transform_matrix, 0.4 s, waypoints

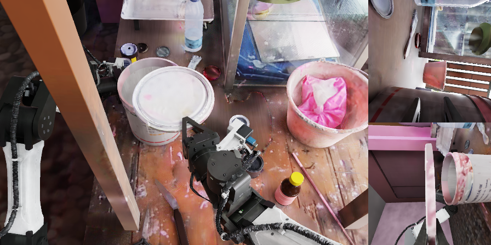R 312 27 264, 81 58 -6, -4 -5 -100, 7. L 539 214 89, 55 -83 -14, 14 -7 99, 31. Camera -65 -57 865, 53 13 -84, 23 -97 0
right matrix: 0.584 -0.038 0.811 0.312 -0.811 -0.053 0.582 0.027 0.021 -0.998 -0.062 0.264; gripper: 0.007
left matrix: 0.826 0.145 0.545 0.539 0.558 -0.072 -0.827 0.214 -0.080 0.987 -0.140 0.089; gripper: 0.031

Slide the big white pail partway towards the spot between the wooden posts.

right matrix: 0.574 -0.010 0.819 0.307 -0.819 -0.014 0.574 0.020 0.006 -1.000 -0.016 0.278; gripper: 0.000
left matrix: 0.890 0.091 0.446 0.500 0.452 -0.065 -0.889 0.163 -0.052 0.994 -0.099 0.109; gripper: 0.030
